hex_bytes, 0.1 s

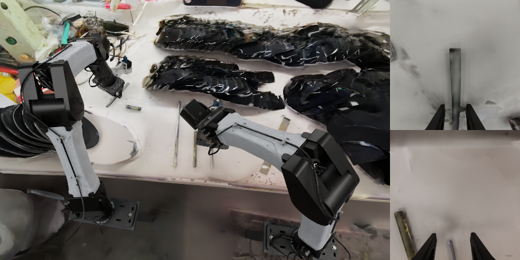R 58 698 275, 11 96 27, 98 -6 -19, 44. L -321 720 478, 0 100 1, 84 0 -54, 27. Camera 733, -1 91 41, 100 1 0

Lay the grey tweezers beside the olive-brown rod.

80F8A880A7E97F98428597F78038007FE7FA7FABAF
